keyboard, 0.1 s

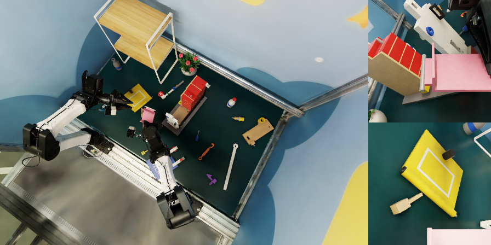R -203 886 187, -47 51 72, 30 -67 68, 3. L -273 825 268, 95 22 -20, -30 68 -67, 26. Camera 1007, 1 98 21, 100 -1 0

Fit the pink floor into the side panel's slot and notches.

R> x3 L> x1
